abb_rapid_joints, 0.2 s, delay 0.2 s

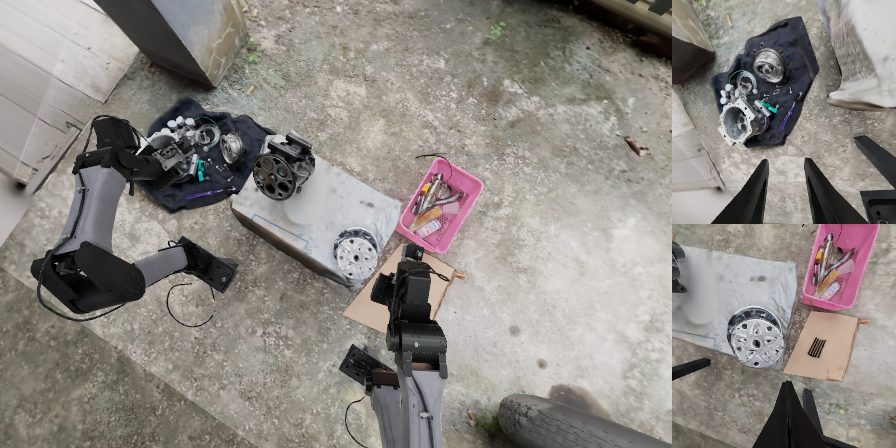R joints 27 71 65 -60 0 15, 250 -176 427, 35 19 -92, 23 -97 -11, 0. L joints 45 73 53 -52 8 65, 200 489 361, 30 13 -94, -32 -92 -23, 38. Camera 188 -55 1119, 15 9 -98, 52 -86 0
T_ROB_R: MoveAbsJ [27.1,71.1,65.4,-60.1,0.2,15.0], vmax, fine, tool0;
T_ROB_R: g_MoveTo 0.0;
T_ROB_L: MoveAbsJ [45.4,73.0,53.1,-51.6,7.8,65.2], vmax, fine, tool0;
T_ROB_L: g_MoveTo 37.5;

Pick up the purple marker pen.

T_ROB_R: MoveAbsJ [32.5,74.2,59.0,-49.5,0.3,19.8], vmax, fine, tool0;
T_ROB_L: MoveAbsJ [48.4,79.6,45.5,-38.3,5.6,74.9], vmax, fine, tool0;
T_ROB_L: g_MoveTo 36.4;
